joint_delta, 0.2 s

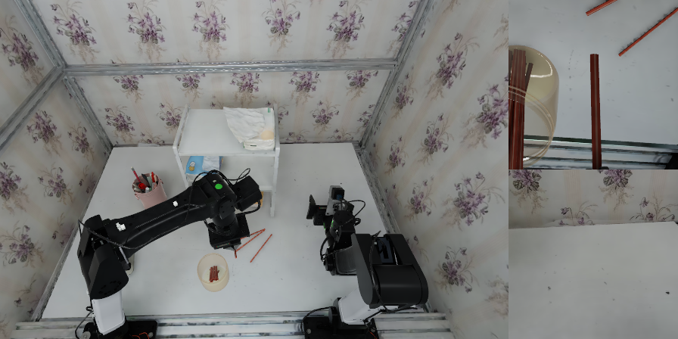R joints -1 89 13 65 0 2, 367 -313 126, 98 -3 -19, -4 -100 -4, 93. L joints -55 109 101 -79 7 -68, 192 -13 163, -7 -12 -99, 22 -97 10, 3. Camera -128 -65 875, 64 -1 -77, -2 -100 0

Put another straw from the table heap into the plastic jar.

L545440476425631499498
